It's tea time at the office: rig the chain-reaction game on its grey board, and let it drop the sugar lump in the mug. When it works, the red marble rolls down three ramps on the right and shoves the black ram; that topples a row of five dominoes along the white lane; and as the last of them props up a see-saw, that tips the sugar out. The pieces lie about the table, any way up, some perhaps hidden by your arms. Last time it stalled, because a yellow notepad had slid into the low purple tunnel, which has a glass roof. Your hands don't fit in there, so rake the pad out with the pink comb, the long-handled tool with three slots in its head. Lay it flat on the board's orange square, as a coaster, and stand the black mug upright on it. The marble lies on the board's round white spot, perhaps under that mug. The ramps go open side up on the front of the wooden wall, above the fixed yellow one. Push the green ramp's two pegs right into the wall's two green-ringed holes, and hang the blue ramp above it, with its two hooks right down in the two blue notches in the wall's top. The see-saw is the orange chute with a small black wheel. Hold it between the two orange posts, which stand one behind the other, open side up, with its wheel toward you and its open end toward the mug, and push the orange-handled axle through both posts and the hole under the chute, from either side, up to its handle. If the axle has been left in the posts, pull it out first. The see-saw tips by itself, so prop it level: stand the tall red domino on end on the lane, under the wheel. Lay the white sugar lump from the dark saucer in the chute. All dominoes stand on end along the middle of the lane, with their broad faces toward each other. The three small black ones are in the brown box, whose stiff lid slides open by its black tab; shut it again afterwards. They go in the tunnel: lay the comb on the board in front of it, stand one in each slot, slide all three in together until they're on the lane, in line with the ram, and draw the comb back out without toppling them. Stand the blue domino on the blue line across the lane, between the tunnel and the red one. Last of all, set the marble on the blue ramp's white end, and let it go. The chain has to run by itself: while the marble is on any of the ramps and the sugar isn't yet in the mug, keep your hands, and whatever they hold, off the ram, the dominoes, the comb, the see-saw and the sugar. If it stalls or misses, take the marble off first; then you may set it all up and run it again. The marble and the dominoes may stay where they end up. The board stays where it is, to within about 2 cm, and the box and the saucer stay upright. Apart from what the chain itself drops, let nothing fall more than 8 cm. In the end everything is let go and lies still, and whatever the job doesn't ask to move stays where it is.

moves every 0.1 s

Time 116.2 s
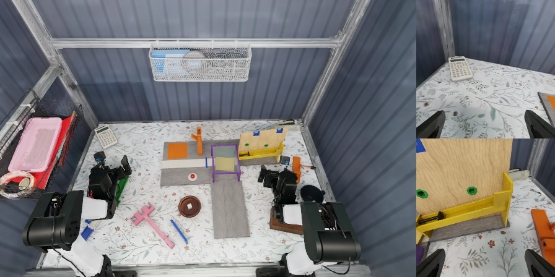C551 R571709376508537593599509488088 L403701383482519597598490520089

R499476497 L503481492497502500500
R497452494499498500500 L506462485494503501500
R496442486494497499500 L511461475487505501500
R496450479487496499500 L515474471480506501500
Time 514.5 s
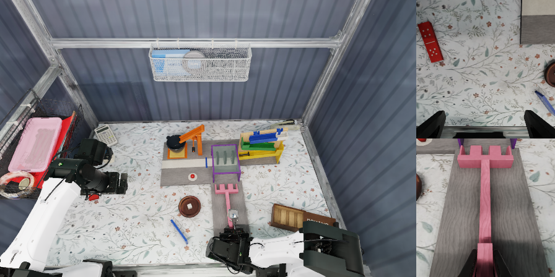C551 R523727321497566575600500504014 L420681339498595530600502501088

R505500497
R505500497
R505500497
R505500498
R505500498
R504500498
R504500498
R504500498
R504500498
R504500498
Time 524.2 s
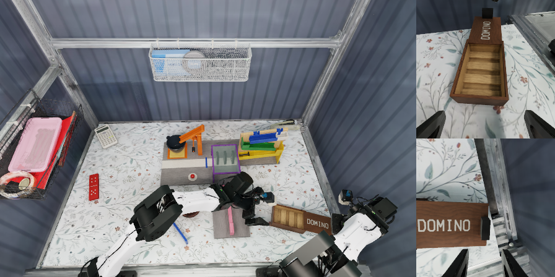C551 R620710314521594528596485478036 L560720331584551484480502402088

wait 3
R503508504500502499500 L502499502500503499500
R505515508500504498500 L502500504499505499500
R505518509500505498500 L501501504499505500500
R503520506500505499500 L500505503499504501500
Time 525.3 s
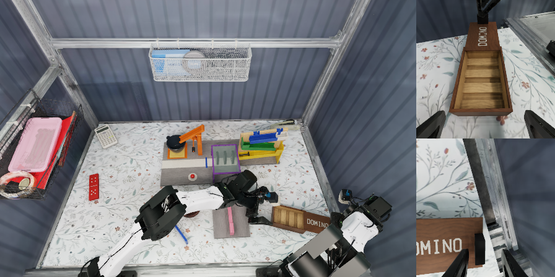C551 R623716318524593529595483474036 L564720331584549479473504404088

R497514498498502501500 L498505504498500503500
R495516497497501502500 L498506503
R495517496496501503500 L497507502
R495514496497501502500 L497507502
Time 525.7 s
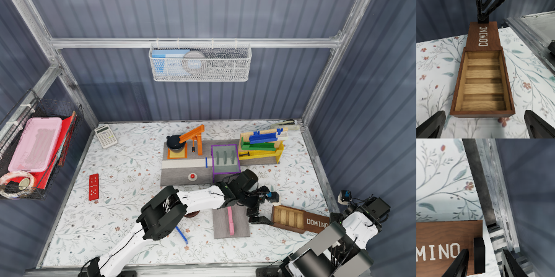C551 R623719318524593528595484474036 L565721331584550478473503404088

R495510496497501501500 L496506502
R494508496 L497504502
R494507496 L496503502
R494507496 L496503502
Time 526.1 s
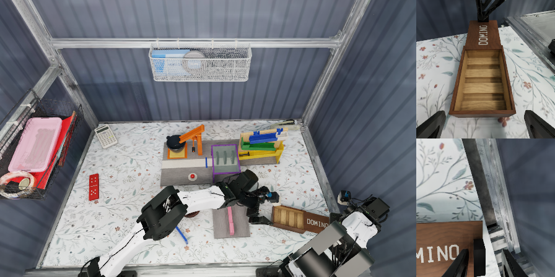C551 R624719318524593528595483474036 L565721331584550478473503404088

R494507496 L496503502
R494507496 L496503502
R494507496 L496503502
R494507496 L497503502
R495506497 L497502502
R497503498 L498501503
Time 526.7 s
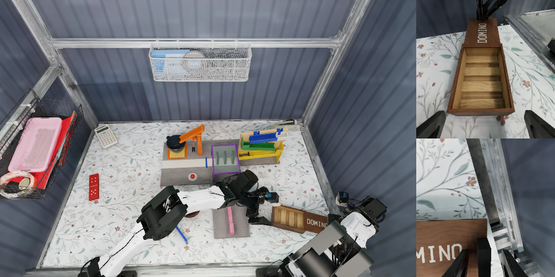C551 R622721317523594526595484474036 L565722331583551478473502404088

L498501503
L498501503
L499500503
L499501503
L499500503
L499500503
L499500503
L499500503
L499500503
L499500503
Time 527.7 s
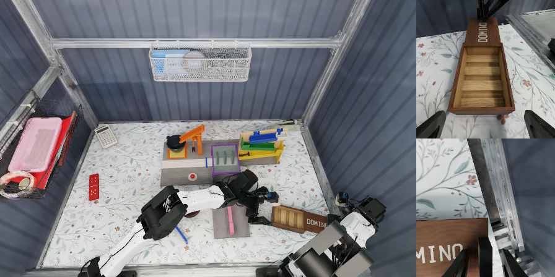C551 R622721317523594526595484474036 L564722332583551478473501404088

hold
hold
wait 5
L505503495500499500500
L509506492500499501500
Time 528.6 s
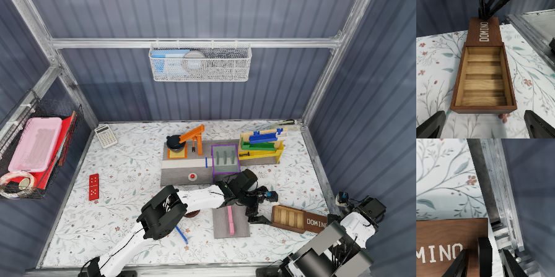C551 R622721317523594526595484474036 L564722332583551478474501404088

L512508492
L514507495
L515506494
L514505495
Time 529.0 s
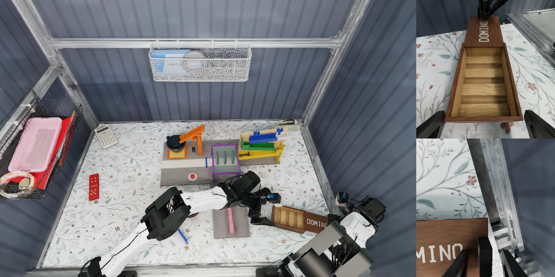C551 R622721317523594526595484474036 L568724331583550477473501404088

L512505495
L510506497
L509506499
L509506501500498501500
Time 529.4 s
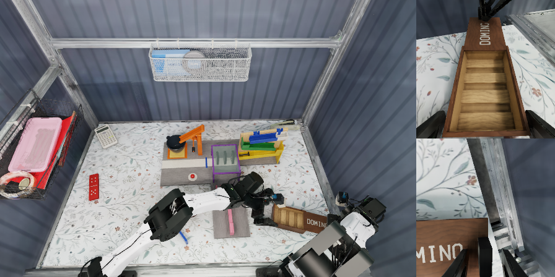C551 R622721317523594526595484474036 L570725331583550477473502404088

L507506501
L505505499
L503504498
L502502498
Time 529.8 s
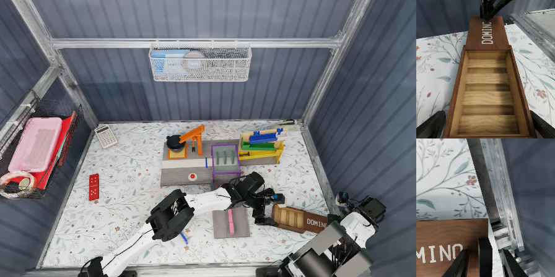C551 R622721317523594526595484474036 L571726332584550477473502404088

L502501498
L503501498
L502501498
L502501498
L502501498
L502501497
L502501497
L502502498
L502501498
L502501498
R500500500500500500478 L502501498
R500500500500500500478 L502501498
R500500500500500500488 L502502498
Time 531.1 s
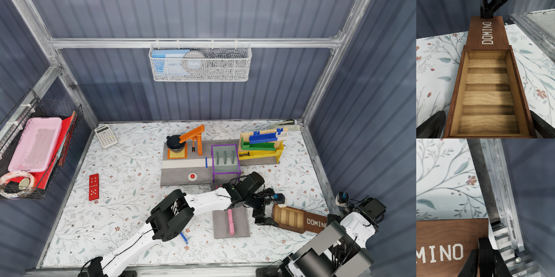C551 R622721317523594526595484474015 L571726332584550477473501404088

L502502498
L502501498
L502501498
L501494496502498499500
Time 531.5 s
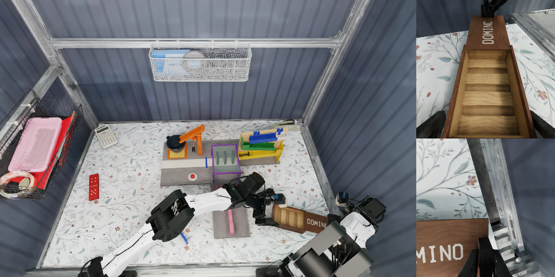C551 R622721317523594526595484474015 L572726332583551478474501403088

L500488494502499498500
L500489494502499498460
L501483497502499497460
L503478499503499496460
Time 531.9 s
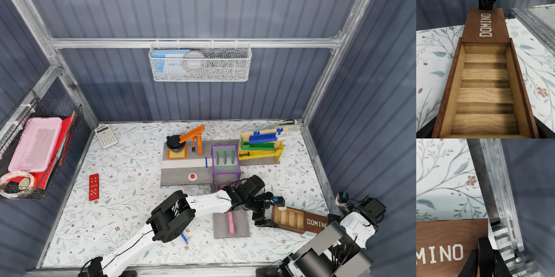C551 R622721317523594526595484474015 L571729330583552479475501403080

L502478499503499496460
L502478499503499496460
R488497501500502501500 L502478499503499497490
R477495501500504501500 L502478500502500497490
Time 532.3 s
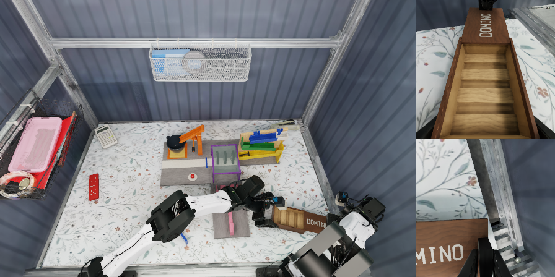C551 R621721318524594526595483473015 L571729330583552479475501403080

R467495503500504501500 L502484500
R464497504500504501500 L501491501500501499490
R464500505500504502500 L500492502
R465501505499504503500 L499493501
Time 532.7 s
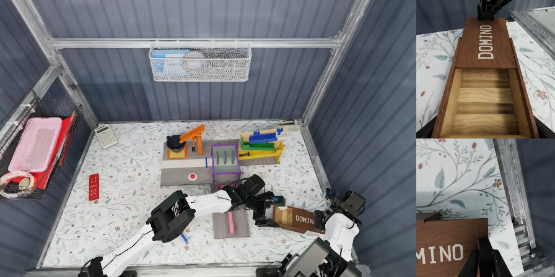C551 R610719321525593527595482473015 L572728330583551479474501403080

R466502505500504503500 L499494500
R469502505500504503500 L500495500
R476501503500504502500 L500494500
R481500503500504502500 L500494500
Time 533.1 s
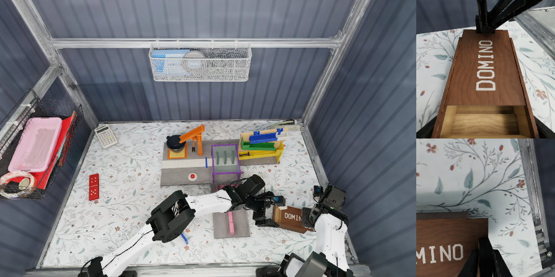C551 R601720323525593527595483474015 L572728330583551478474501403080

R484500502500503502500 L500494500
R485501502 L500494501
R487500502 L500494501
R489500502500501501500 L500494501
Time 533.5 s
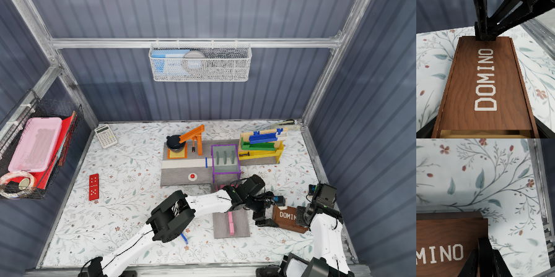C551 R596720324524593527595483473015 L571728330583551478474501403080

R490500502500500501500 L500494500
R490500502500499501500 L500494500
R493500502 L500494500
R494500501 L500494501
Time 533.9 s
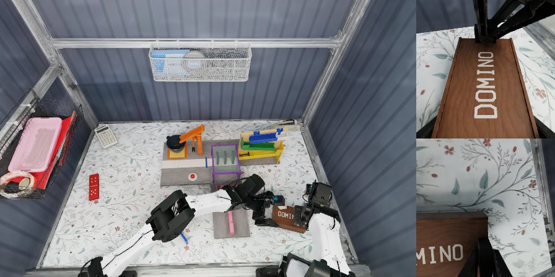C551 R595720325526593526595482473015 L571728331583551478474500403080

R495503501 L501494501
R495506502499499503500 L501494500
R495505502499499503500 L501494500
R495504503499499503500 L502494501
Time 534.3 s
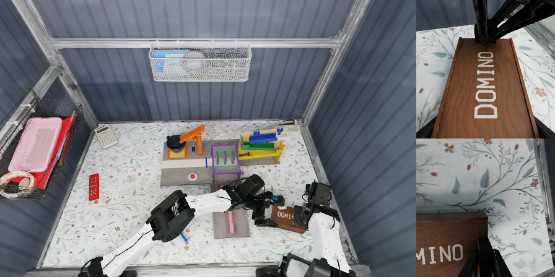C551 R595720325525593526595482473015 L571728330582552478474499403080

R496503503 L502492501
R496502503 L503492501502501498490
R496502503 L503491501502501497490
R496501503 L503491501502500497490
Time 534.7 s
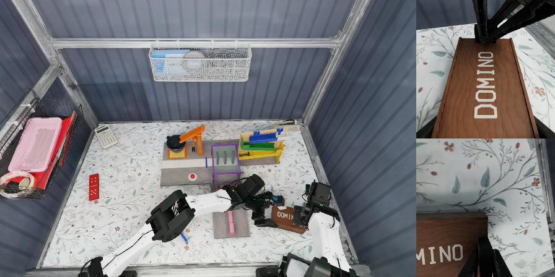C551 R595721325525594525595482473015 L571729330582552477474499403080

R496501503 L503491501502500497490
R496501503 L503491501502500497490
R496501503 L503491501502500497490
R496501503 L503492501502500497490
R497501503 L503491501502501497490
R497501502 L503492501502501497490
R497501502 L504491500502501497490
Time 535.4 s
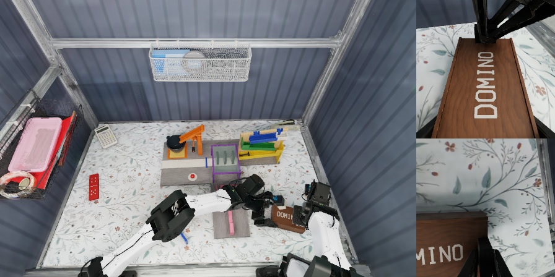C551 R595721325525594525595482473015 L570729331582553478474499403080

R497500501 L504491500502501497490
R497500501 L504491500502501497490
R497500501 L504491500502501497490
R497500501 L504491500502501497490
R497500501 L504491500502501497490
R497500501 L504491501502501497490
R497500501 L504491501502501497490
R498500501 L504491500502501497490
R498500501 L504491500502501497490
R498500501501499501519 L504491500502501497514
R498500501501499501519 L504491500502501497509
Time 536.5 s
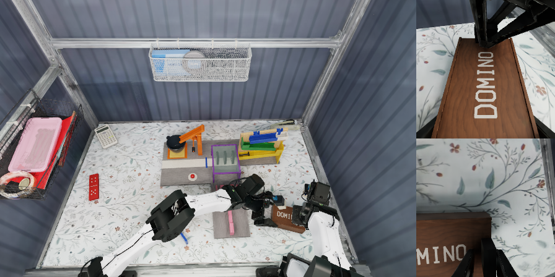C551 R593721326522594527596485475028 L571728331582552478474500403084

R501500500500500500511 L504491500502501497509
R505499497499502498500 L502495499
R507499497499502497500 L499500498
R507499497499502497500 L498501498
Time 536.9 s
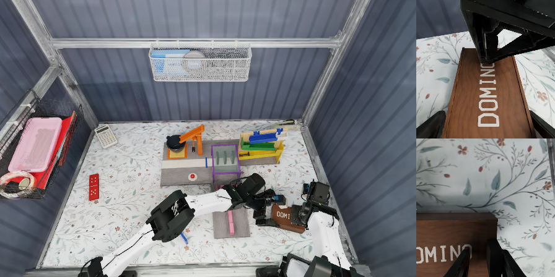C551 R592721326520594528596487475033 L572726331584550479474503404088

R505489494498502498500 L497489497
R503478492497502498500 L496476496499502501500
R501466491498503499500 L490464506500497500500
R500460491499504499500 L486452517501493498500
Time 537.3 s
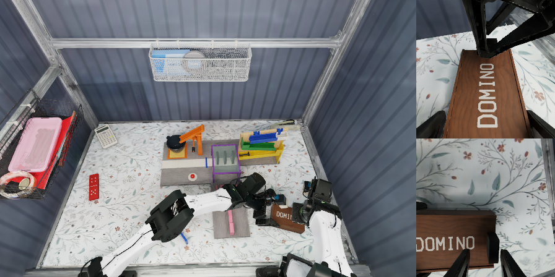C551 R591716326518594528596488476033 L572725331583551478473502404088

R493464492497503500500 L472454520501488498500
R487470493494500502500 L460468521500483500500
R484475495492499502500 L453486523498480502500
R483476500493497502500 L452496524497479502500
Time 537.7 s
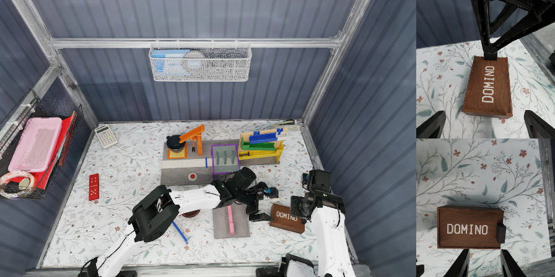C551 R585704328513595528598493480033 L561713333586549489484505401088

R481475504494496502500 L453498524498478501500
R480473508496495502500 L453496523498478501500
R480471510497495502506 L453493523499477500500
R480471511498495501506 L453491523499477499500
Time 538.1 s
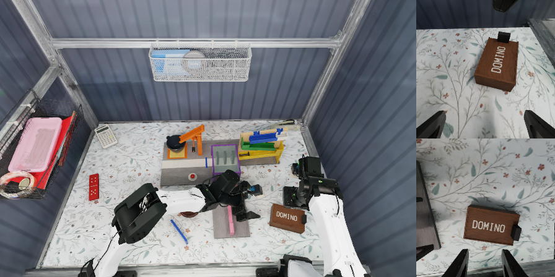C551 R575695333504596528600498491037 L548713337586551503502503400088

R480472512498495501500 L451493522499476499500
R483471514500495500500 L450496521499476500495
R486471517501495499500 L449497520499477500495
R487470519503495498500 L448497519498477501500
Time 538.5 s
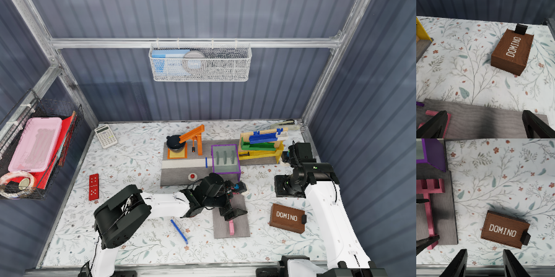C551 R566686339498595530600502501039 L534713340583552519520503402084

R495479513502498497500 L461497517498482500500
R503489505501501496500 L461498516498482500500
R510498499499503496500 L457501513498481501500
R511499499499503495500 L446505511497479502500
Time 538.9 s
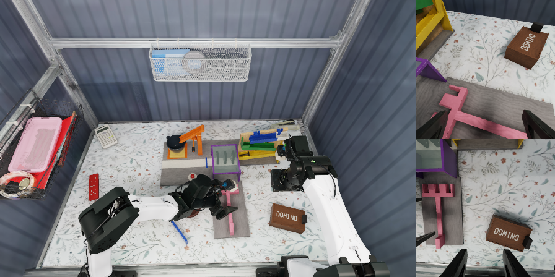C551 R563682342495595531600503504039 L523712342580552530534503406084

R511499500500503495500 L457503511498483501500
R511499501500503495500 L458501512498482501493
R511498501500503495500 L455503511498482501493
R511498501500502495500 L446506509497480502495
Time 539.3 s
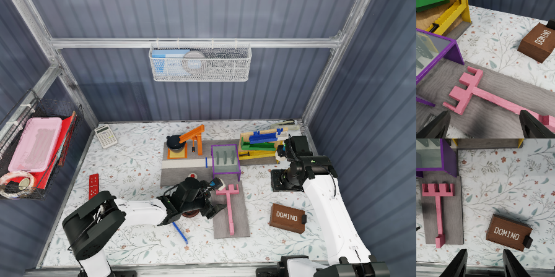C551 R563682341495595531600504504039 L512711344575553540546502411077

R511498501500502495500 L455506509497483502500
R511498502500502495500 L455507508497482502500
R511498502501502495500 L453510506496482503500
R511498502501503495500 L444514503495480504500
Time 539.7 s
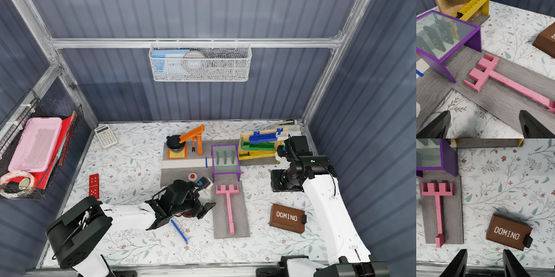C551 R563682341495595530600504504039 L500711345568554549557502418076

R511498502501503495500 L452512504495483504500
R511498502501502495500 L451512503495482503493
R511498502501502495500 L448514502495482504493
R511497502501502495500 L440516501494480504500
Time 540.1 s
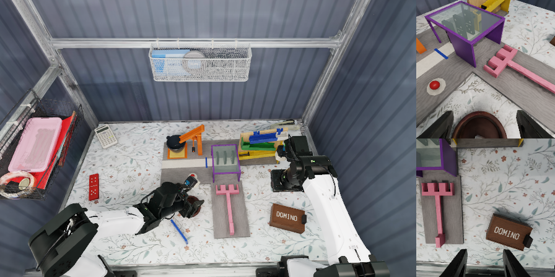C551 R563682341495595530600504504039 L488711346561555557568502426070

R511498502501502495500 L453515501495484504500
R511498502501503495500 L454515500495483504500
R511498502501503495500 L451517498494483504500
R511498502501502495500 L441518496494481504500
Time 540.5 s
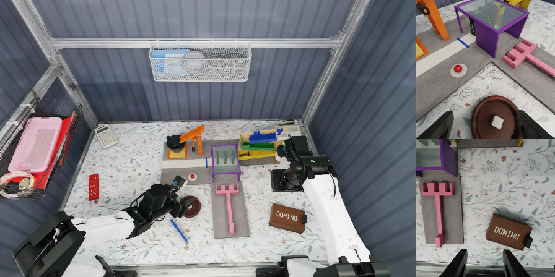C551 R563682341495595530600504504039 L477712347553556564577501436070

R511498502501502495500 L438517496494480504493
R511498502501502495500 L439518494494480504493
R511498502501502495500 L441520493494481504500
R511498502501502495500 L440521491493482503500
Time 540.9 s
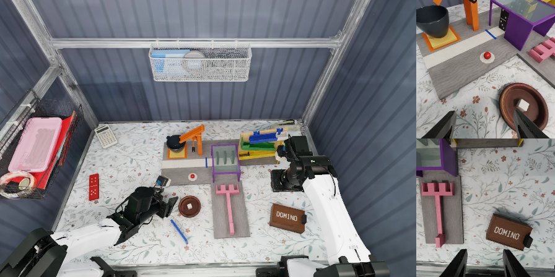C551 R563682341495595530600504504039 L462712347542556571586501449064

R510498502501502496500 L440521490493482502500
R510498502501502496500 L447520489493484501500
R510498502501502496500 L450521488493486502500
R510498502501502495500 L450523487493486502500
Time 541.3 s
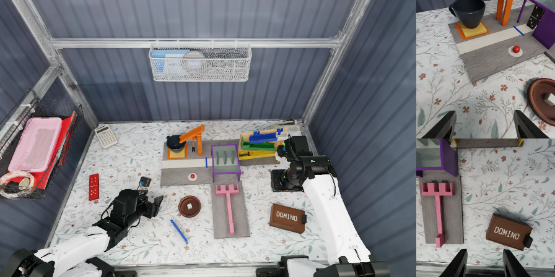C551 R563682341496595530600504504039 L446713348530556577593501464064

R510498502501502495500 L449524486493487502500
R508498502501502496500 L449524485493487502500
R508498502501502497500 L451523485494488502500
R507497502501502497500 L454522485494488501500
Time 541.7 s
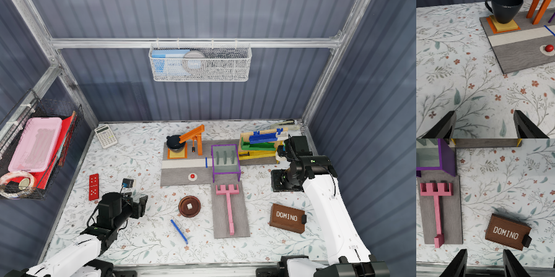C551 R564682341496595530600503503039 L430714347517556581598500479064

R507497502501502497500 L455522486494488501500
R507497502501501497500 L455522487493488500500
R507498502501501497500 L455523487494488500500
R507498501501502497500 L471521487494493500500
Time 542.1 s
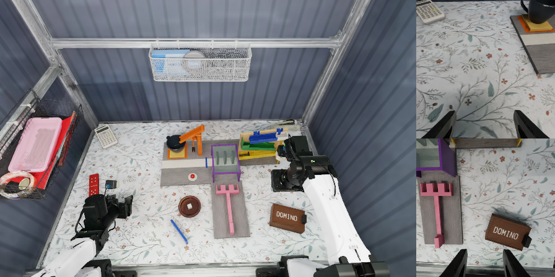C551 R564682341496595530600503503039 L415716347504557582600500495064

R507498501501502497500 L474517489495494500500
R507498501501501497500 L470511493497493500500
R507498501501501497500 L459507495499489500500
R507498501501502497500 L467505496500491500500
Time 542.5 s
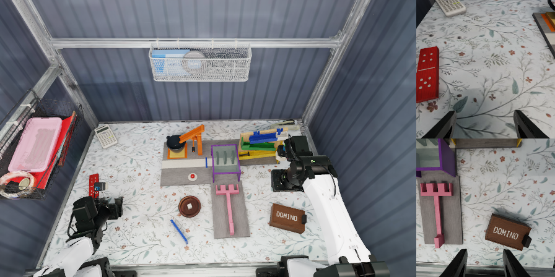C551 R564682341496595530600503503039 L404718346495558582600501505064

R507498501501502497500 L468504496500491500500
R507498501501502497500 L466504496500490500500
R507498501501501497500 L461505494499488500500
R507498501501501497500 L465505495499489500500
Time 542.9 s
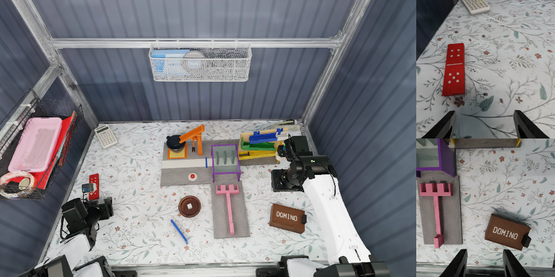C551 R564682341497595531600502503039 L393718345485558580598501517064

R506498501501501497500 L479503496500494500500
R506498501 L485507499499495499500
R505498501 L487510500498496499500
R505498501 L485513500497495498500
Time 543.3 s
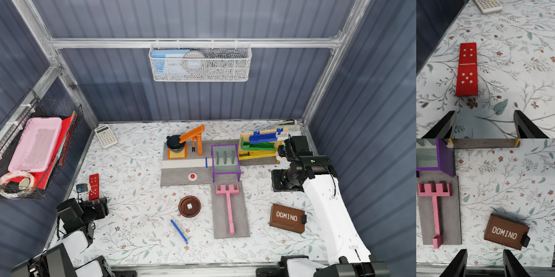C551 R564682341498595531600502503039 L388720345481558579598501522064

R505498501 L485511499497495498500
R505498501 L487508499498495499500
R505498501 L489507499499496499500
R504498501 L489509498498496499500
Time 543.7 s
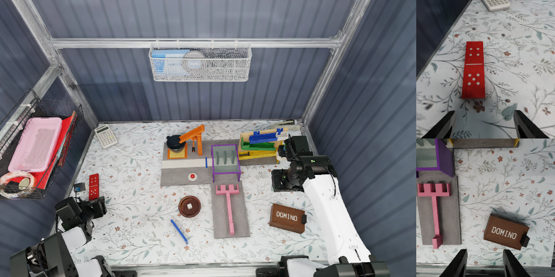C551 R564682341498595531600501503039 L385721346479559578597501525064

R504498501 L489510497498495498500
R503498501 L489509497498495498500
R502498501 L492507497498496499500
R502498501 L494506496498496499500
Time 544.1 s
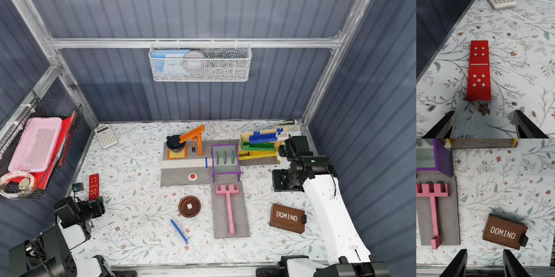C551 R565682341499595531600500502039 L383722347478560577596501527064

R502498501 L496506495498497499500
R501498501 L496507494498497498500
R501498501 L497507494497497498500
R501498501 L497508494497497498500
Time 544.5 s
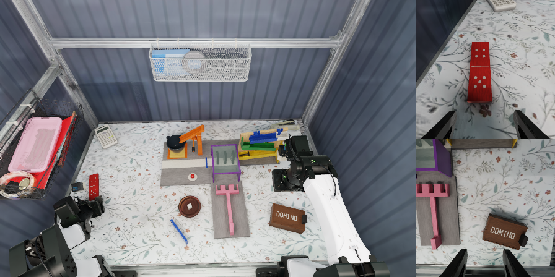C551 R565682342499595531600500502039 L382722347478559578596501527064

R501499501 L498508494497497498500
R501499501 L498509493497497498500
L498509493497497498500
L498509493497497498500
L498509493497497498500
L498509493497497498500
L498508493497497498500
